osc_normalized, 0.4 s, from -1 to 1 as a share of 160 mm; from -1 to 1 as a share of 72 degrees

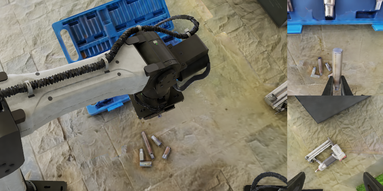R 277 -482 322, 48 -2 -87, -3 -100 1, 94. L 199 -5 96, 0 -3 -100, 41 -91 2, 13. Camera -1 -2 716, 35 4 -94, 2 -100 -4

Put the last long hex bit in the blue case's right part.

[0.000, 0.000, 0.000, 0.000, 0.000, 0.000, -1.00, 0.594, 0.048, -0.041, -0.008, -0.006, 0.040, 1.00]
